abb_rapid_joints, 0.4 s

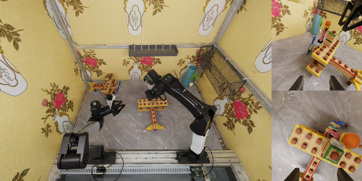R joints 41 108 118 -78 8 9, 334 -41 266, 38 15 -91, 50 -86 6, 52. L joints 1 72 23 39 59 -4, 304 165 212, 52 -85 -9, -82 -52 22, 37. Camera -141 58 882, 65 1 -76, 0 -100 -2
T_ROB_R: MoveAbsJ [41.2,107.9,118.4,-77.6,7.5,9.3], vmax, fine, tool0;
T_ROB_R: g_MoveTo 51.9;
T_ROB_L: MoveAbsJ [0.6,71.6,22.7,39.2,59.4,-4.3], vmax, fine, tool0;
T_ROB_L: g_MoveTo 36.7;

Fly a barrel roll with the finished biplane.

T_ROB_R: MoveAbsJ [51.4,97.7,99.5,-66.3,22.3,29.5], vmax, fine, tool0;
T_ROB_L: MoveAbsJ [6.1,70.3,31.6,14.7,47.1,-0.5], vmax, fine, tool0;
T_ROB_L: g_MoveTo 36.4;
